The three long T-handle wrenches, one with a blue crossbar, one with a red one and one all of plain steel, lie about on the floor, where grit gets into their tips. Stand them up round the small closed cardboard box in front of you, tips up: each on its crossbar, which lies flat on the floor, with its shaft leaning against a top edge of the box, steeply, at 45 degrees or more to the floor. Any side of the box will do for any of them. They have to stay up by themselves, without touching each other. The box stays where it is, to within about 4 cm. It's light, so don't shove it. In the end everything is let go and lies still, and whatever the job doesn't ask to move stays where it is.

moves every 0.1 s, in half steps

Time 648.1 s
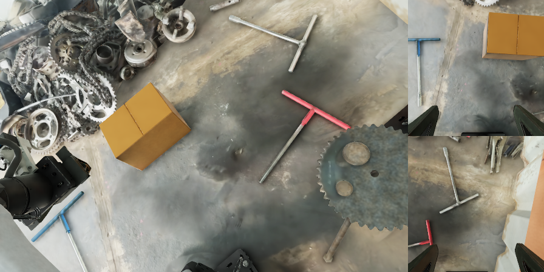C559 R536603391473589537580500560092 L394604285475589537580497560092

R488508479500496497460 L489504495500500500460
R477516457499490496460 L477510492500500500460
R468522442501480492475 L462518488500500500475
R469516436505472489493 L454524487501502502493
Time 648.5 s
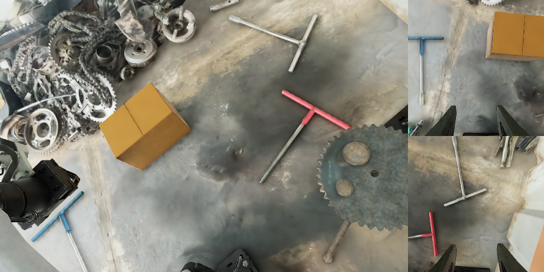C559 R531608384473591531574499567048 L390605283474590536578497562049

R470516440505466487500 L447530484
R472520444506462484500 L444532483503506500500
R475526444504460482500 L438536483503508500500
R477528440505456479500 L440540484503508500500
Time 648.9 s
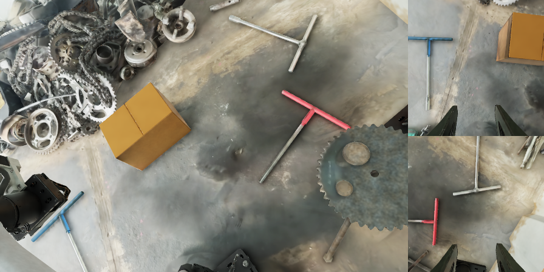C559 R525613374475594525558494581047 L380611279474590535577497564047

R477528440506456481500 L441542483502508503500
R475530441506456481500 L443544482502508503500
R475532441506456481500 L444546481504508502500
R474534443506456481500 L444548481503508500500
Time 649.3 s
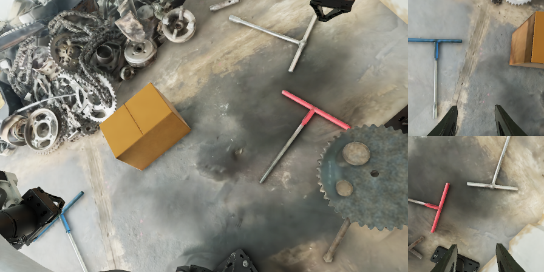C559 R520619363480596519534489593047 L369619275472589536577498564047

R473536445504456482500 L446550482503508500500
R472540447504456482500 L444550483504508502500
R467546447504456482500 L447552484504506502500
R467550447503454480500 L448552483503506500500
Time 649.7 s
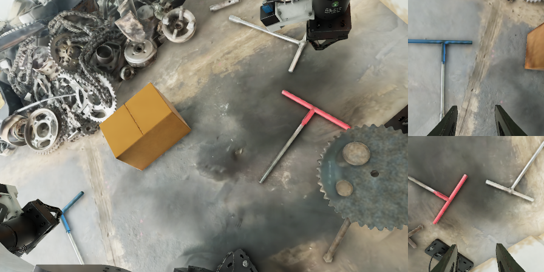C559 R515626352486598515509486599047 L360628272472589536577498564047

R468550449503454480500 L451554483503506500500
R468550449503454480500 L448556483504506502500
R468552449504454482500 L451558483503506500500
R471554449503454483500 L453560482503506500500
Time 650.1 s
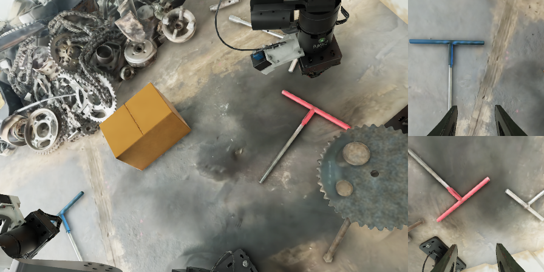C559 R510635343493599512483487598047 L351637269471589536577499564047

R473554453502454482500 L454562484503504500500
R475554454502454482500 L454562484
R474554457502452482500 L455564485504504499500
R477554457502452482500 L456564487506504501500
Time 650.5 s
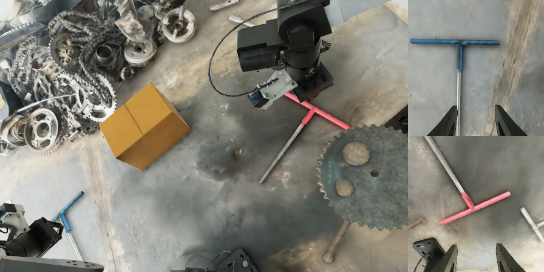C559 R506645335501599511459491591047 L342648266471588536577499564047

R479554461500450480500 L459568487506504501500
R480552462500450480500 L463568490
R485534476501464487500 L478546493
R487534478502466489500 L484542494
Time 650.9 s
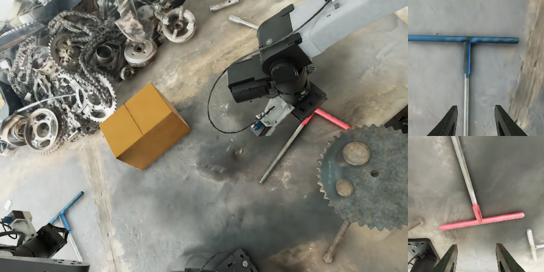C559 R503653330509599511440496580047 L337658264471588537577499564047

R486534480500466490500 L480536497
R488538479500466490500 L480538497
R491534484501474492500 L489536498
R493530487501482494500 L492526499
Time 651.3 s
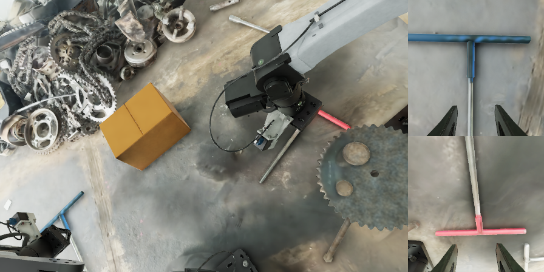C559 R501658327512599512430499572047 L334663264471588537577499564047

R496526491502486496500 L493518500
R498524494500490497500 L494516499
R498522494500490497500 L496516501
R497520492500492497500 L497518500
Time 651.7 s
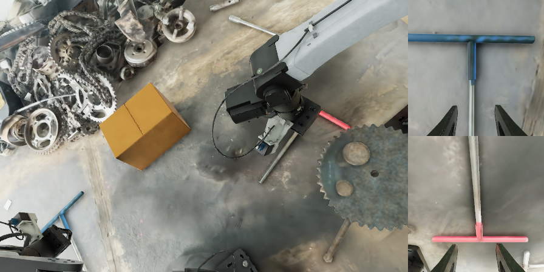C559 R501661326512598513428500569047 L334664264470588537577499564047

R497522492500492497500 L497518500
R497520492500492497500 L497516500
R501514494500492497500 L497512500
R501508494500494497500 L497510500
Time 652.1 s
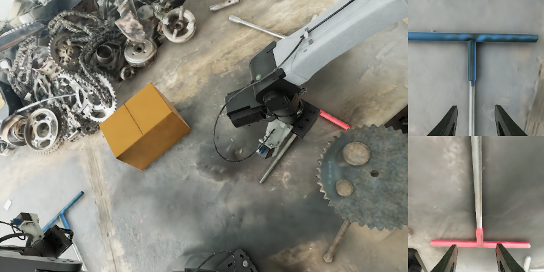C559 R501664326513598513427501568047 L334666264471588537577499564047

R499506496502494499500 L497508500
R499504496 L497508500
R498504497 L500506500
R498504497
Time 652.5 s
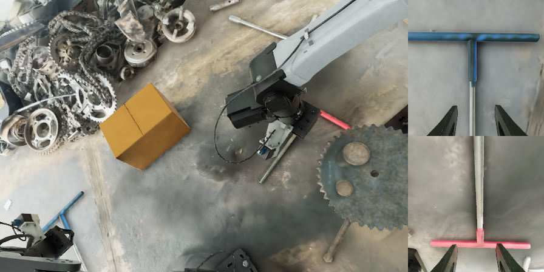C559 R501664325513598513426501567047 L333667264471588538578498563047

R498504497
hold
hold
hold
hold
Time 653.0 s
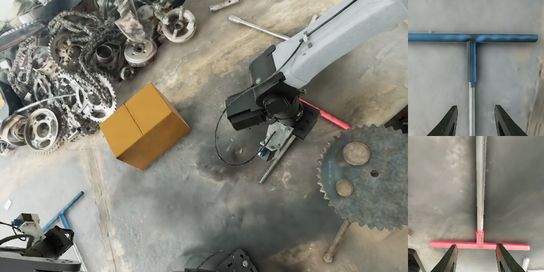C559 R500664325513598514425501566047 L333666264471587539578498563047

R495514503498500501481 L493512500501498504481
R493528507500498503481 L486522500500498507481
R499526508500498500491 L493520500500498503491
R507526510 L498522501
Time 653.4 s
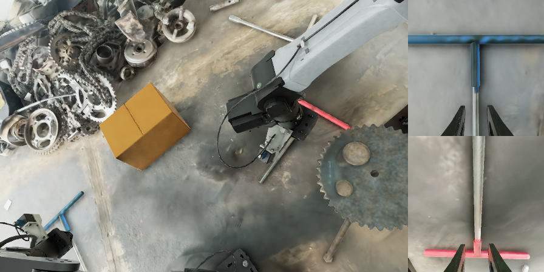C559 R499668325511598514424500565029 L332669265468586539578500563028

R503524508 L497516502
R506524508 L495518503500498503500
R506522508500502500500 L498518504
R504516509 L502514503
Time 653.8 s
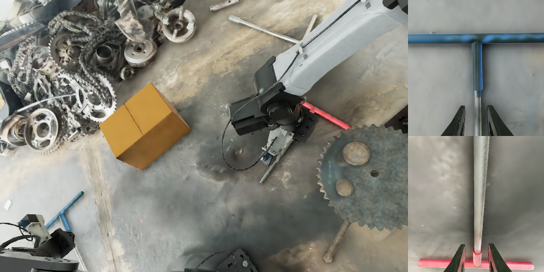C559 R499672325510598514423499564029 L331672265467586540578502563028

R503514508 L501512504
R503514508 L499510506
R504516509 L499512506
R504516509 L499512506
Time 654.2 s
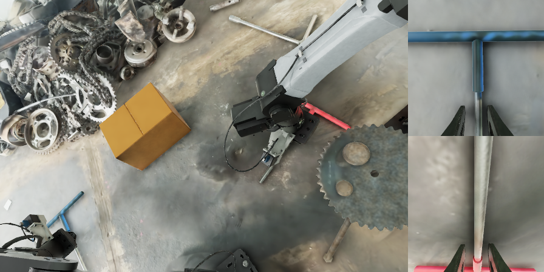C559 R499674325510599514423499564029 L330674265466585540578502563028

R504510509 L502508506
R504506509 L502506506
R504506509 L503506505
R504506509 L503506505
R504506509 L503506505
R504506509 L503506505
R504506509 L502506503
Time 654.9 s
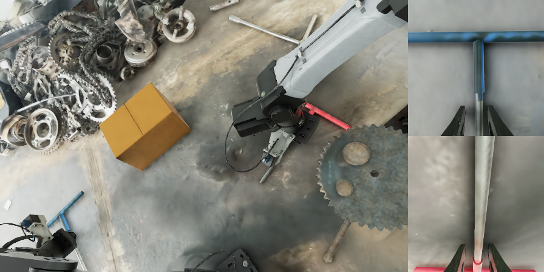C559 R499674325510599514423499564029 L330674265466585540578502563028

R504506509 L503506500
R504506509 L503506500
R504506509 L503506500
R504506509 L502506499
